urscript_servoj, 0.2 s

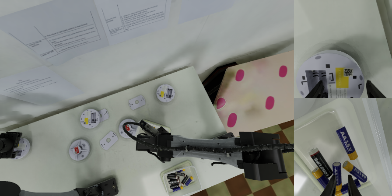R joints 67 99 57 -44 10 38, 144 -46 33, 19 -1 -98, 47 -88 10, 21. L joints 39 124 93 -48 -7 -27, 340 614 42, 8 21 -97, 92 -39 -1, 71. Camera 155 -6 746, 26 -8 -96, -34 -94 -1
servoj([1.1756, 1.7258, 0.9916, -0.7658, 0.1815, 0.6707]) # right
rq_move(198) # right
servoj([0.6890, 2.1616, 1.6248, -0.8369, -0.1136, -0.4682]) # left
rq_move(61) # left

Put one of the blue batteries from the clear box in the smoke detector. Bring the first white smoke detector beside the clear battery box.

servoj([1.1753, 1.7425, 0.9743, -0.7219, 0.1824, 0.6690]) # right
rq_move(197) # right
rq_move(63) # left
